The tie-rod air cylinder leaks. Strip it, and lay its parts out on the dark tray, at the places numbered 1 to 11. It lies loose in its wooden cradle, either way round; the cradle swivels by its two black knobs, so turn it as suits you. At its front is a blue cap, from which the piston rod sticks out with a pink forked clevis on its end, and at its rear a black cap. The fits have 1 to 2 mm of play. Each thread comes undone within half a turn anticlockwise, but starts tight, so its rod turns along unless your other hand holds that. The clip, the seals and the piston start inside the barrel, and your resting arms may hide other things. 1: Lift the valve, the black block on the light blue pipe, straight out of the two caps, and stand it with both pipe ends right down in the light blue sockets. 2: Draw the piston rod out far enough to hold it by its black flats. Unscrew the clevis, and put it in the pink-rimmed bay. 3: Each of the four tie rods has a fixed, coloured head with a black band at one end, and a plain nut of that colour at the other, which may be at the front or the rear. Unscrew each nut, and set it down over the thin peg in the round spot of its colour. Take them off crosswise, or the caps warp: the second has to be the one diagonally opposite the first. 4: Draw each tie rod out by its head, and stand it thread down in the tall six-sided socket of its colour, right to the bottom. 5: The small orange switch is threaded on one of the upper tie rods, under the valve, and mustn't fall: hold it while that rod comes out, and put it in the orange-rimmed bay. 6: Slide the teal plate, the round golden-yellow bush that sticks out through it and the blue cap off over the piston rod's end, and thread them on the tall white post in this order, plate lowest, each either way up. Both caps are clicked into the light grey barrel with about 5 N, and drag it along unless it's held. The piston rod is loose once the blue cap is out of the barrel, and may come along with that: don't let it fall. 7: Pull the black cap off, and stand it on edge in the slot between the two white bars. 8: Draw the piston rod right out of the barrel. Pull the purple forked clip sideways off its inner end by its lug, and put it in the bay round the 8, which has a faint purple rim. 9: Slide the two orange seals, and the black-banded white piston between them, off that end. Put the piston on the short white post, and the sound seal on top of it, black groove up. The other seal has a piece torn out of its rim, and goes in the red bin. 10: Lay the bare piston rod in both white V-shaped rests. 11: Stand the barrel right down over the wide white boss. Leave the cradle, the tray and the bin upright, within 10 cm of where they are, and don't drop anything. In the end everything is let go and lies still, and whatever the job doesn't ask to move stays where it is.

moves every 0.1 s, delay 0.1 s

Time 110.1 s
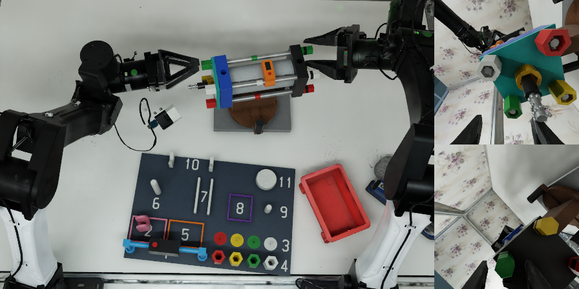C570 R549699378412538528510573432039 L495699369599498516497594534052

R494505506503501498500 L513507507496499500500
R496505505502501498500 L511508506496499500500
R498503503 L508509506495499500500
R498502502 L506510506495500501500
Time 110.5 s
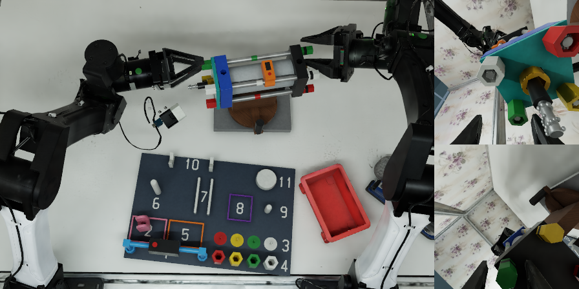C570 R548700379412538529510574433039 L497698369599497516497593535052

R499502502 L505510506495500501500
R499502502 L505510505496500501500
R500502502 L505510505496500500500
R500502501501500498461 L505509503497500500460
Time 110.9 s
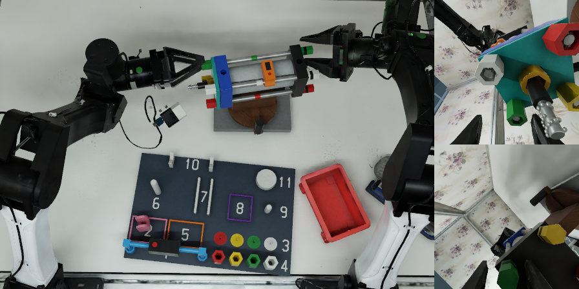C570 R548700380412538529510574433039 L498698370599498516496594534052

R500501501501500498461 L504506502497500500460
R500501501501500499482 L502501501499500500467
R501501501501500499483 L501499500500500500481
R500501501501500499483 L501499500500500500481
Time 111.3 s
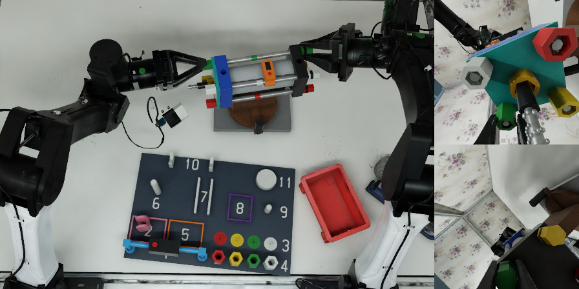C570 R548700380412539529510574433018 L499700370599499516496595531020

R500501500 L501499500500500500481
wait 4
R502501501 L501499500480500496490
R504501501 L500499500459501492490
R504501501 L501499500442501488490
R504501501 L501499500433501486490
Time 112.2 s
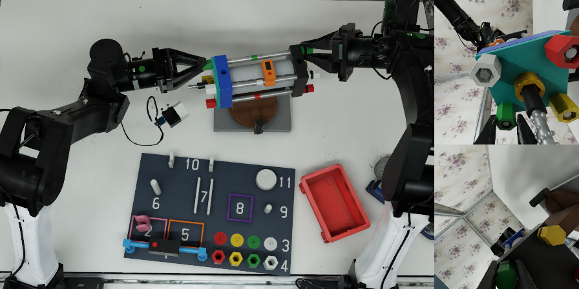C570 R548700380413539529510574434018 L499700370599499516499599511020

R505501502 L501499500428501485490
R505500502 L500498500426501485490
R505500502 L500498500425501485490
R505501502 L500498500425501485490
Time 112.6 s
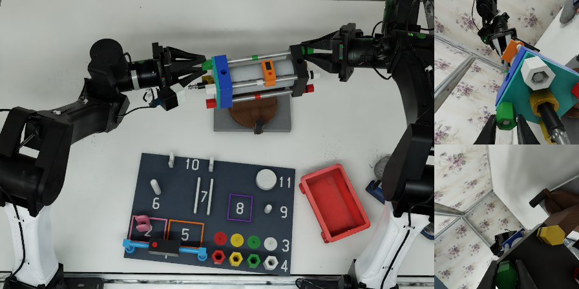C570 R548700380413539530511574434018 L499701370599499516509583445020

R505501502 L500498500425501484490
R505501502 L500497500425501484490
R505501502 L500497501426501485490
R505501502 L500497500426501485490
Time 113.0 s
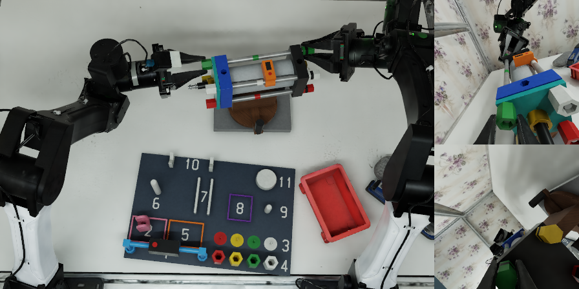C570 R549700379413540530511574434018 L499701371599500516515532407020

R504502503 L500497501427500485490
R503502502 L500497501426500485490
R502502502 L500497501426500485490
R501501501 L500496502426500485490
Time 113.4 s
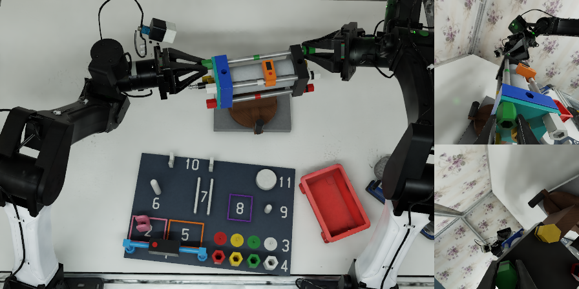C570 R549700380413540529512574434018 L499701370599500515513452413020

L499496502426500485490
L499496502426500485490
L499497502427500485490
L499497502427499485490
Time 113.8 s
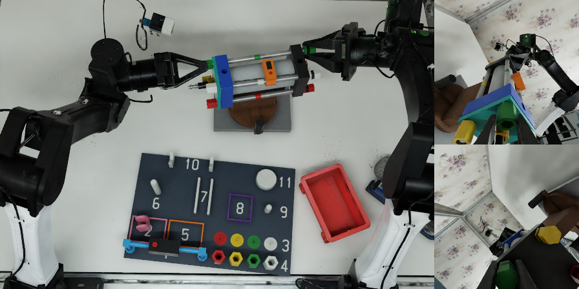C570 R549700380413540529512574434018 L499701370599500514504405469020

L499497502448499489490
L499497502468499493490
L499498502485499496490
L499498502494499498490
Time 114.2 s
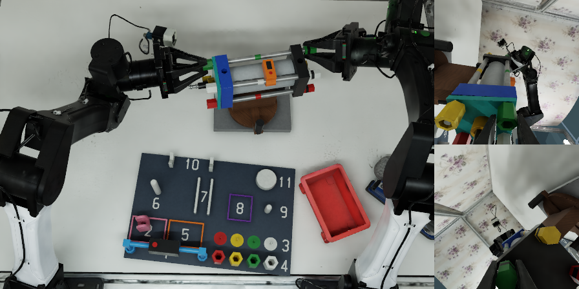C570 R550700380413540529512575434019 L499701370599500514497402520020

L499498501
L499498501
L499498501
L499498501
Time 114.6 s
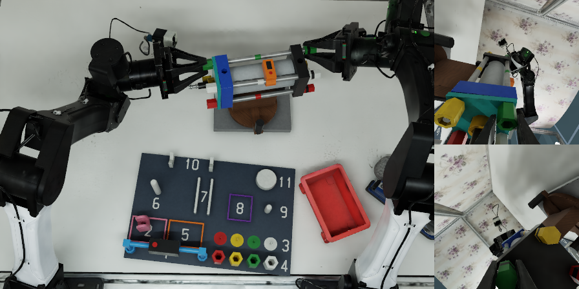C570 R550700380413540529512575434019 L499701370599500515496403526020

L499498501
L499498501
L499498501
L499498501
hold
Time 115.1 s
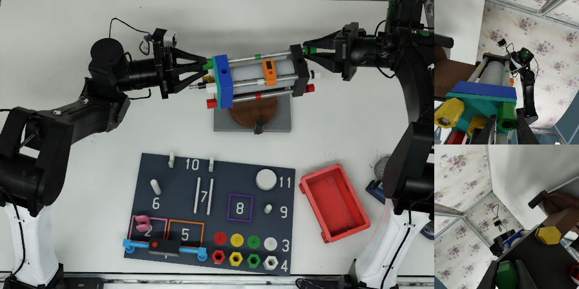C570 R550700380413539529511574434019 L499701370599499515496403525020

hold
hold
L496499500
L493500500500499500490
L490500500
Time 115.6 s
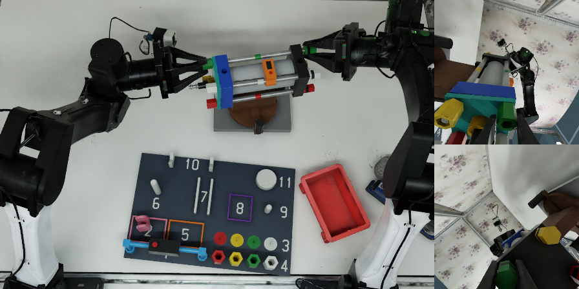C570 R550700380413539529511574434019 L499701370599499515496403524020

L492500499
L490501498
L487501497
L485501497498500500490
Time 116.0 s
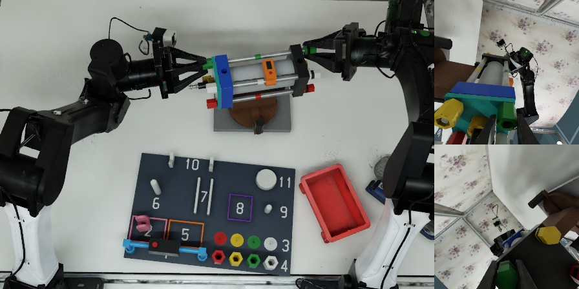C570 R550700380413539529511574434019 L499701370599499515495403523020

L487501497
L489500497497501500490
L489500498496501500490
L490500498496501500490
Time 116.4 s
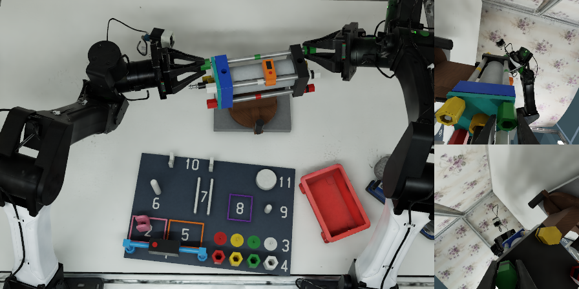C570 R549700380413539529511574434019 L498701370599498515495403522020

L490500498496501501490
L490500498497501501490
L490500498497501501490
L492500498497500500490
